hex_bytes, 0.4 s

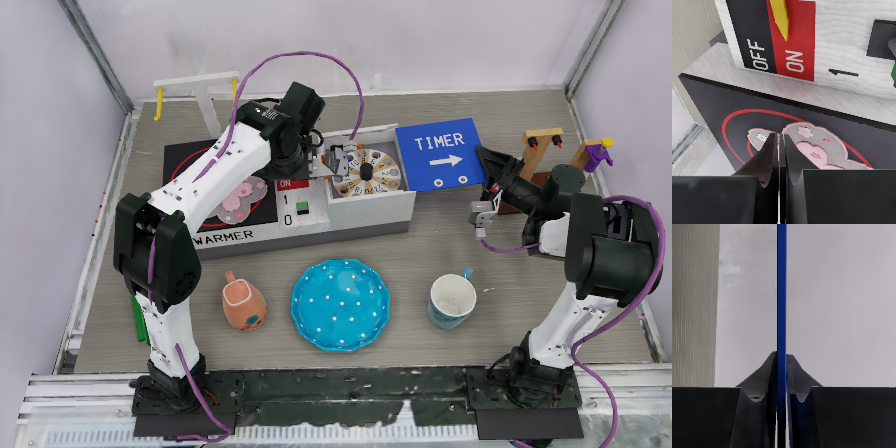R 262 778 619, -77 3 63, -4 -100 0, 3. L -145 768 583, -2 91 41, 2 41 -91, 0. Camera 938, -3 86 51, 100 3 0

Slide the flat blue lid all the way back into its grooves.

84D7F586D7DE80B7FFFFF800800800800800800FFF
